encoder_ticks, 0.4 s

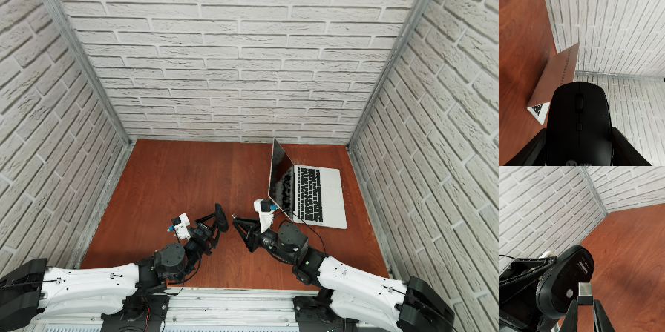R joints 53 55 20 28 -4 32, 198 -20 213, 53 84 -12, 67 -51 -54, 13. L joints -70 57 19 35 -38 -96, 202 44 215, 84 -54 -6, 9 3 100, 58. Camera -122 -45 882, 63 -1 -78, 1 -100 2
2655,2674,2280,2370,2000,2411,13,1252,2698,2260,2446,1618,957,58

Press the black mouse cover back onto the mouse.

2717,2712,2314,2387,2067,2415,6,1253,2698,2264,2439,1621,958,50
